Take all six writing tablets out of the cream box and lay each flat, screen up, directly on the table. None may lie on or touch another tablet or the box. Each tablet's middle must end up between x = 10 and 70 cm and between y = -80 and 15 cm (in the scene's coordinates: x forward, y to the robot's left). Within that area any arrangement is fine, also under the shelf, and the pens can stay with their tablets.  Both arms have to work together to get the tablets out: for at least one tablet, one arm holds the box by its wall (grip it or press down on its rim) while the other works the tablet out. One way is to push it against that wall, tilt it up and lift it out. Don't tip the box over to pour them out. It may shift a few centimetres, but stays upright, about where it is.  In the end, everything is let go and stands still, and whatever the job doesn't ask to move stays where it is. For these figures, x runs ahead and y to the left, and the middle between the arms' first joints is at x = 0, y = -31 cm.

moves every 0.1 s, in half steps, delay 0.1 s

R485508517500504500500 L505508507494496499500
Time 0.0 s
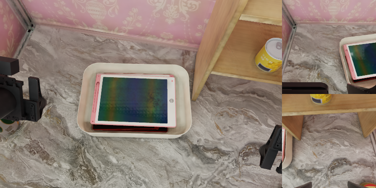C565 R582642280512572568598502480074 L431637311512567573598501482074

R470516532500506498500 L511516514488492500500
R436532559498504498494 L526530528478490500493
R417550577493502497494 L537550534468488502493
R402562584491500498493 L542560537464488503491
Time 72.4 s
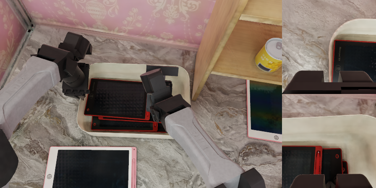C565 R514687330502579561600501495000 L452680331500597524600501498003

R485520499
R478520502
R472520503
R465520501
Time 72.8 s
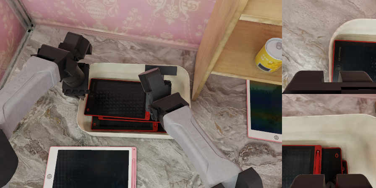C565 R514688330503580560600500495000 L452680331500597524600501498003

R460520495498496500500
R466520494
R474520493
R485520495
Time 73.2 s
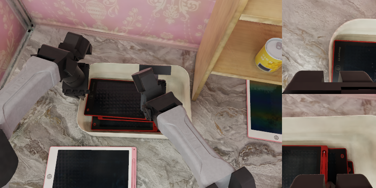C565 R510688330504579561600498495000 L452680331500597524600501498003

R485520495
R485520495497498505500
R485520495497498505500
R487520494496498503500
R489518496
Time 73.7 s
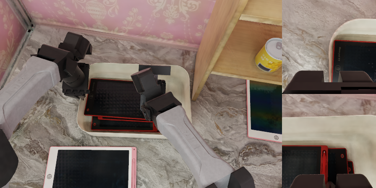C565 R510688330505579561600498495000 L452680331500597524600501498003

R489518496
R489518494
R491518494
R491518494496496503500
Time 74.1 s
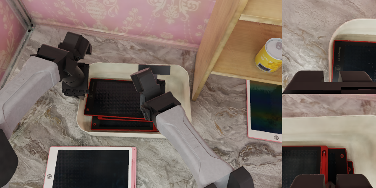C565 R510688331505579561600498495000 L451680331500597524600501498003

R492518491494496503500
R492518491494496503500
R492518489494496501500
R492518489494496501500
R492518491494496501500
R492518491494496501500
R486494489503496514500
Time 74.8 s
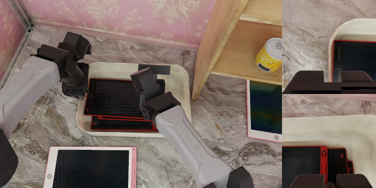C565 R510688331505579562600498495000 L451680331499597524600501498003

R479472488511496526500
R480460481514498540500 L506500497
R481450475513500548500 L509500496
R476428472518502562500 L509500496
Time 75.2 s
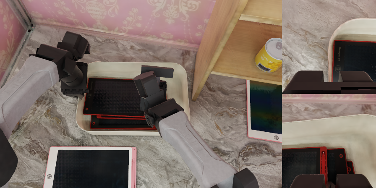C565 R509687333499573569599508493000 L450680331498597525600502499003

R472406473524502571500 L509502496
R470388471523502575514 L509500496
R466370472523502575510 L509500496
R459354479519498578518 L509500496
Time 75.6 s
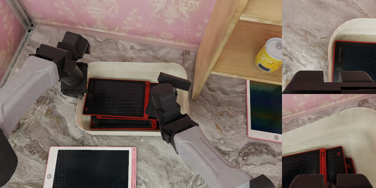C565 R510686331485562577592536488006 L450680331498597525600502499003

R447348480515492579507 L509500496
R444348482513490579517 L511500496
R433344482513488581511 L511500496
R425344482513488581517 L513500495499502494496
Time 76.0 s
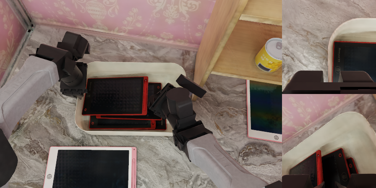C565 R509680332474552581576563484023 L449680332496597525600504499004

R420348477513486581511 L517500495497504493496
R415362471511486577517 L519500494497504493496
R418388467506486572510 L521500494498506492496
R427412469504490564514 L513502495
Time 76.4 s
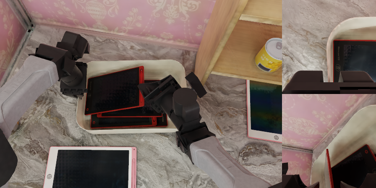C565 R499665333456531584546588492046 L451679331500597524600501499003

R453426489505500558508 L486502503
R501444504501506535505 L467502506502494510497
R536452509498508513500 L463502509502494510498
R545450512502508502500 L467502506502494510498
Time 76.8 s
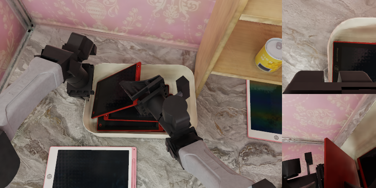C565 R487657330444516581522598496058 L456679330505597523600496495002

R541446511506508501500 L471502506502496510498
R539438513511510502500 L473502505502496510498
R540436515511512502500 L476502503502498510498
R540436515513512502500 L480502502502498508498
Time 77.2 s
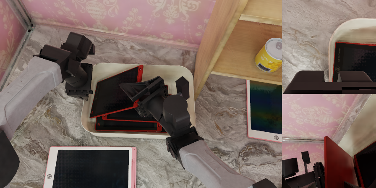C565 R487658329443519580522597493058 L455679330504597524600497496002

R540436517513512502500 L484502501499498506498
R537438513513512502500 L488502500
R528438509513510502500 L490502500
R515444503511506502500 L494502499
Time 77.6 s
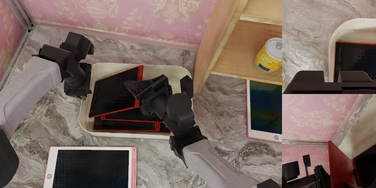C565 R491656331445518582521597493058 L453679331502597524600499496002

R506464501508504500500 L496502499
R502490500
R500508500
R500510500
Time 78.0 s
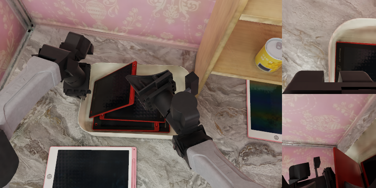C565 R492649331447513583520598497058 L452679331501597524600500496002

R498510498
R498508498
R498508498
R498506498
R498506498
R498506498
R498506498
R498506500
R498504500
R498504500
R500504502
R500504502
R498504500
R498504500
R500504502
R509496502
R516488501
R514488499
R512488500
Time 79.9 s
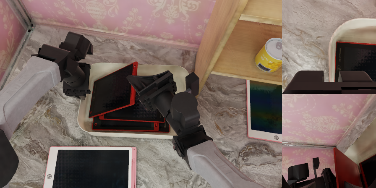C565 R493650331448514584521598497058 L452679331500597524600500497002

R508486498
R505486495
R505486495
R505486495
R503484495
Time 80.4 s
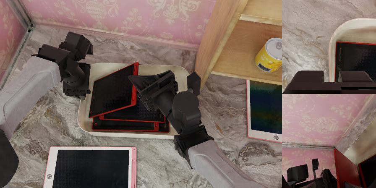C565 R494651332448515584521598496058 L452679331500597524600500497002

R501482496
R501480496
R500482498
R502490500
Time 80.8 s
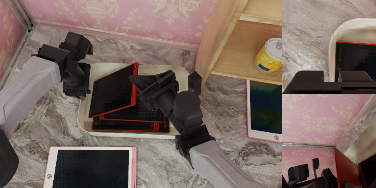C565 R494649331447514584521598496058 L452679331500597524600500497002

hold
hold
hold
R506494501
R514486499
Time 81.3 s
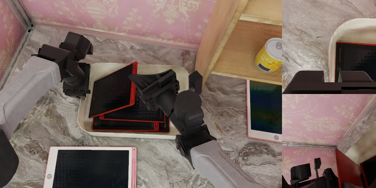C565 R494648331447514584520598497058 L452679331500597524600500497002

R512484500
R506484501
R500492498
hold
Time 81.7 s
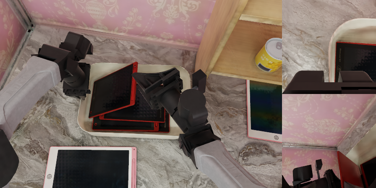C565 R496647331448514584520598496058 L452679331500597524600500497002

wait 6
R504490499
R512482498
R510482500
R511484502
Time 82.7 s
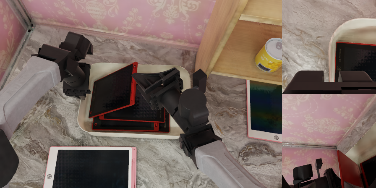C565 R496646331447515584521598496058 L452679331500597524600500497002

R507494505
R505504505
R507506507
R507506507
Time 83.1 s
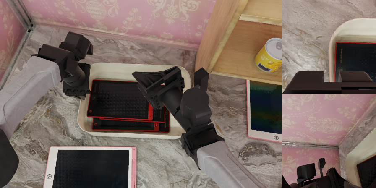C565 R497644330446513583520598497058 L452679331500597524600500497002

R507506507
R505504505
R503504504
R501504504
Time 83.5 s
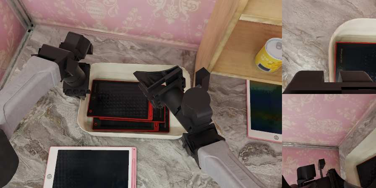C565 R497644331447514584520598497058 L452679331500597524600500497002

R501504504
R501504504
R501504504
R501504504
R500504502
R500504502
R498504502
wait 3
R502494498501498484500
R507484493504498467500
R512482490509494449500
R517466491517492440500
R519466492518490435477
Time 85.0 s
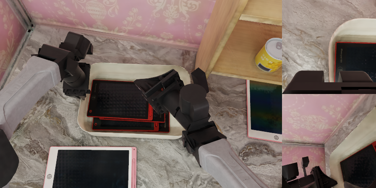C565 R499653328449533579540591487058 L452679331500597524600500497002

R519478494516490434477
R522498496512490433461
R520514496507490431478
R519520503505488432478
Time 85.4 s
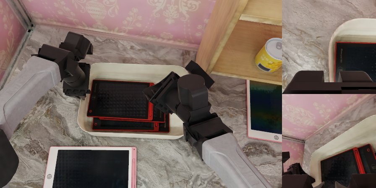C565 R505658326460552575569571487011 L452679331500597524600500497002

R523532512503488430500
R530554521497488429500
R539572521492488426500
R543578524490488429500
